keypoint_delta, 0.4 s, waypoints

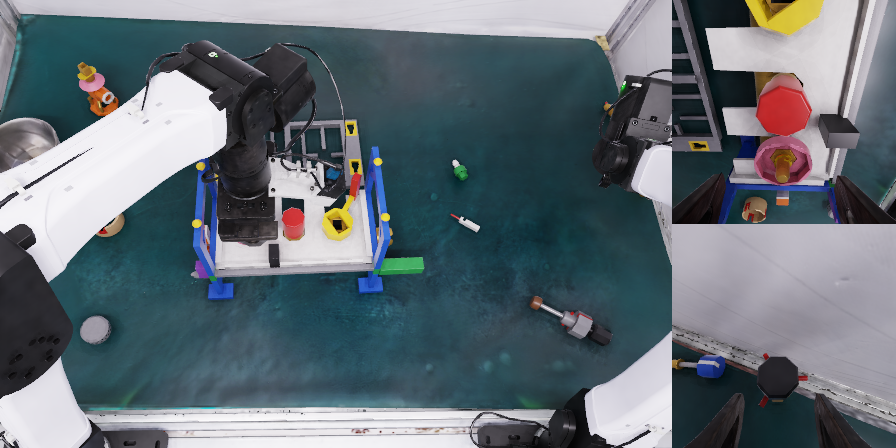R 540 613 422, 81 50 31, 35 1 -94, 53. L -80 587 306, 1 100 2, 5 2 -100, 75. Camera 724, 4 90 44, 100 -5 0

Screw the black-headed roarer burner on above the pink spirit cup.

R519511506500502497498501505 L500500500500500495499500504
